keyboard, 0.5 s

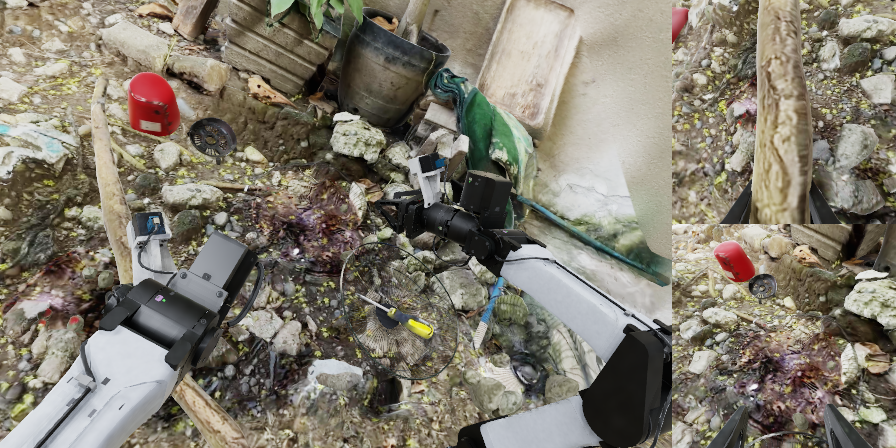R 289 486 554, -60 47 65, 75 3 66, 57. L -90 522 280, -43 72 54, 86 14 49, 34. Camera 725, 25 70 67, 94 -34 0

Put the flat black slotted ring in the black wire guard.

R> a12 f6 w10 i2 q2 j2 x1 L> x34
